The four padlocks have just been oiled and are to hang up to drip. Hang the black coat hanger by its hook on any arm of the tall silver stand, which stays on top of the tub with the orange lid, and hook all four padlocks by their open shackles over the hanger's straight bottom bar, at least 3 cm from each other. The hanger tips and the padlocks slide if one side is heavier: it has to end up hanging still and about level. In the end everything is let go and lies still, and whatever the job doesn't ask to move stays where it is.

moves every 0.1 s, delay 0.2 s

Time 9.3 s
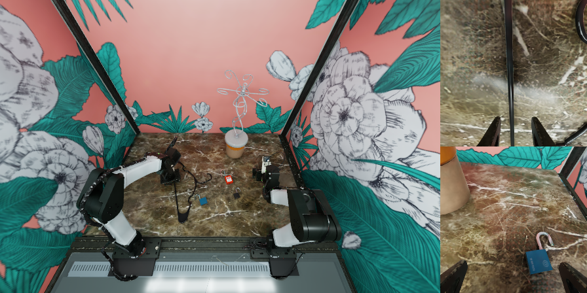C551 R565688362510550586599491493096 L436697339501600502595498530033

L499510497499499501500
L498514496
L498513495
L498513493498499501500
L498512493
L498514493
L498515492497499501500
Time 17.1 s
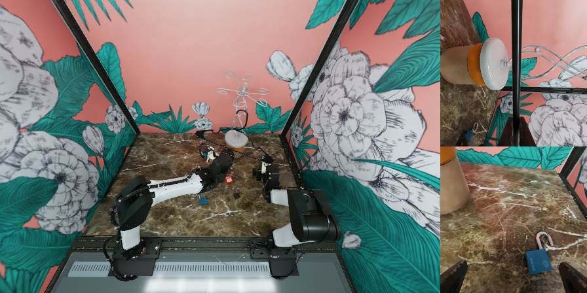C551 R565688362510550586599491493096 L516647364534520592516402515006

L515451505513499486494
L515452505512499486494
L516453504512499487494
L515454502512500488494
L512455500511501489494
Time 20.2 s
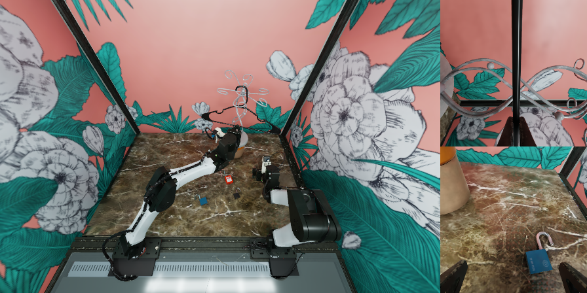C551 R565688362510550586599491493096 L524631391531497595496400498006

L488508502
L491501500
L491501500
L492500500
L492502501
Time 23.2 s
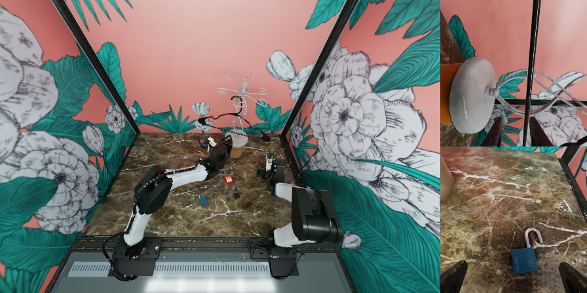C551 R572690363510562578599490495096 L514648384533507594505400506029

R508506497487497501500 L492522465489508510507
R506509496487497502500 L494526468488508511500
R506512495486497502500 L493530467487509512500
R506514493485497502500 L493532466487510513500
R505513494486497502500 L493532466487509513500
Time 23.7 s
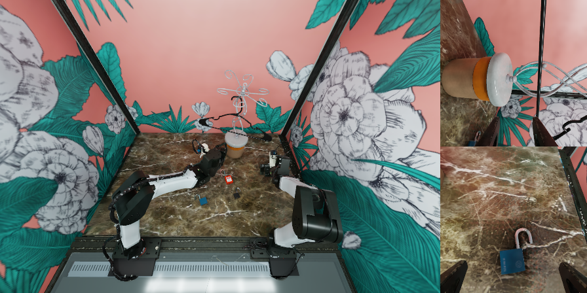C551 R577689364509569572599490497096 L507652372538522590516403517036

R505512494486497502500 L493532465487509513508
R504512494485497502500 L492533464486510514508
R504511493486497502500 L491533466487509513500
R503511493486497503494 L489534465486509514500
R503512491485497503494 L489535463486510515500
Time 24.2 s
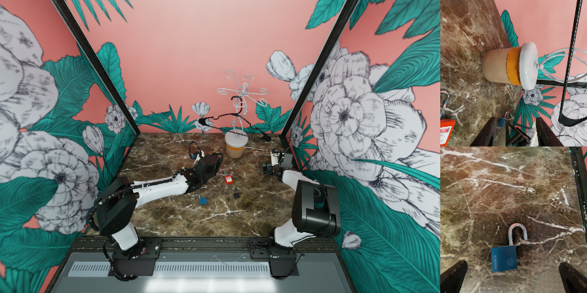C551 R580691365508578562600490500096 L502660360542541581531410529043

R502512492485497503500 L490534465486509514500
R501511491485498503500 L489535463486510515507
R500511490485498503500 L487537462485510516507
R500511490485498503500 L486536463486510516500
R500512490485498502493 L485537462486510516500
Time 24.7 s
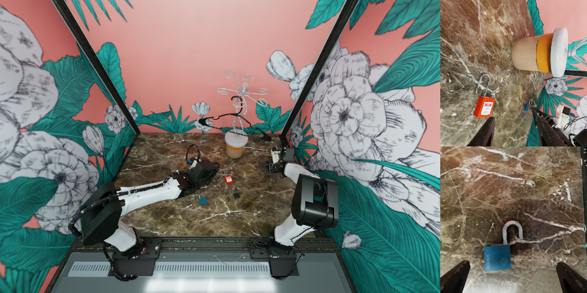C551 R582692366506585553600491503091 L496669348542559569546420540048

R500512489484498502493 L484537461486511517500
R500511488485498502500 L485536463486510516500
R499511488484498502500 L484536462486511517508
R498511487483499502500 L482537460485511517508
R498511487484499502500 L483534463486510516500
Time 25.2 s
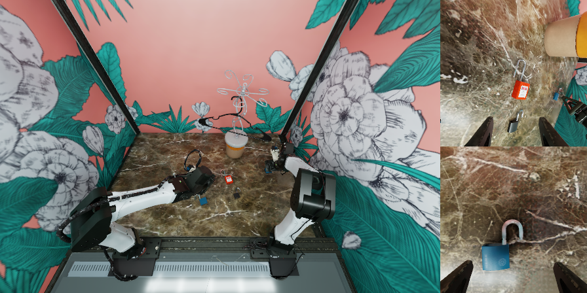C551 R583693366504590542600493506085 L490678335538575555560435546052

R495511485482499502491 L484534465484511518500
R493512484481498502491 L485533468483512520500
R493510485484498501495 L488527475486510517500
R490511484483498501494 L492525479485511517500
R488511482481498502494 L493526481482512519500
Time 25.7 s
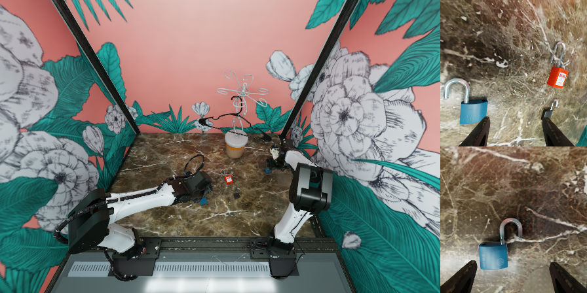C551 R583694367503595531600495507076 L484686324530588538574454549058

R491510485484498502500 L495523485485511517500
R491510484483498502494 L492524484485510517500
R491509481483499502494 L488524482485510517500
R491508483483499501500 L488524484485510517500
R491508483486499501500 L490521487488508514500
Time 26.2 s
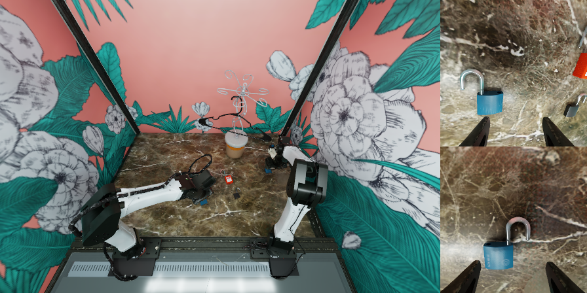C551 R582696367502598520600497509067 L483690319521595522584471546058

R492508481486499501494 L489519488488507514500
R492508482486499502494 L489519488488506514500
R492507484486500502500 L490519489488507514500
R492507484485499502500 L488520488487507515500
R492507483486500501500 L488519488488506514500
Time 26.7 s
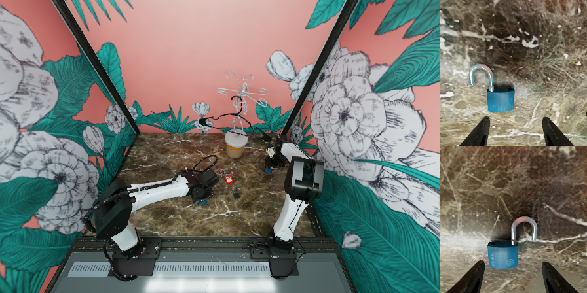C551 R580697367501599511599498511060 L482693317512599510590484541058

R493506482487500501500 L489516490490505512500
R494506482489500501500 L490514491493503510500
R495505483490500501500 L490513492494502509500
R495505484491500501500 L492513493494502508500
R495505485492500501500 L492513494495502507500
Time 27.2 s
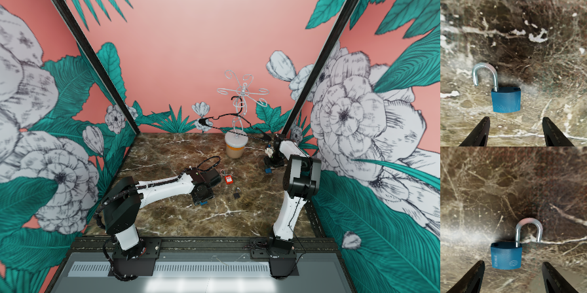C551 R579697367501600506599499512060 L482695315506600504592493538058

R496505487493500501500 L493513494495502507500
R497503490494500501500 L493511495496502506500
R499501493496500500500 L495507496497501504500
R499500497 L498502498
hold
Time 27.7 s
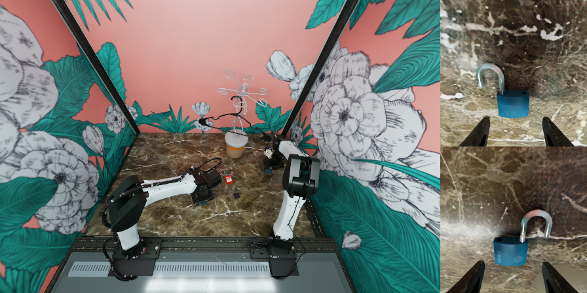C551 R578698364500600500599500512060 L480698314501600500593499537058

hold
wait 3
R500510501501501500500 L500511500
R499521501 L499522501499499500500
R498520499 L499521501
R498517498 L498516500
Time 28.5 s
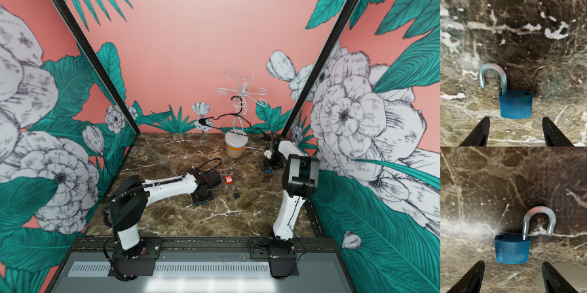C551 R578699363500600498599500512060 L480699314500600499593500537058

R499510500 L499507500
R500506501 L499503501
R499506499 L498503500
R499506499 L498503500
R499505498 L497503499
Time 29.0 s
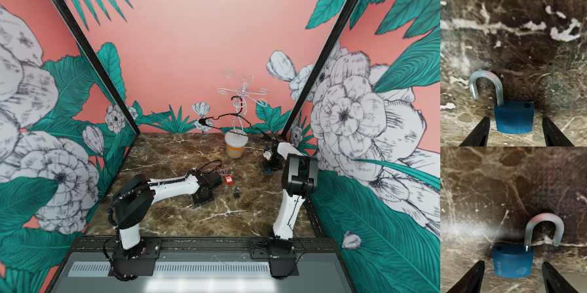C551 R578702363500600499599500511060 L480702314500600498593501537058

R499503498 L498502499
R500502499500500500460 L499500500501499500460
R500501499500500500460 L500499500501500500460
R500501499500500501460 L499499500500500500461
R499501499500500501464 L499499500500500500463
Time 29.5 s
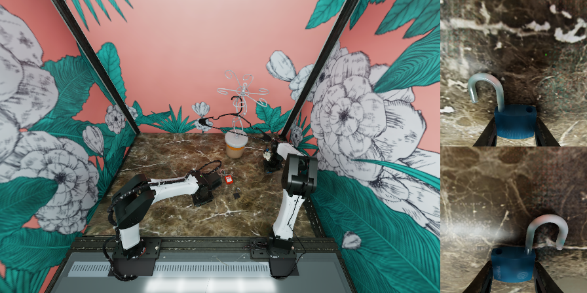C551 R578703363501600499599500511039 L480704314500600498593500537038

R499501499500500501464 L499499500500500500463
R500501499500500501464 L499499500500500500463
R501491490502500502490 L501485504503502498490
R502482481504499502490 L503471509507505497490
R499477470509497505490 L506465518512509494490
R499473466514495506490 L510463527517513491490
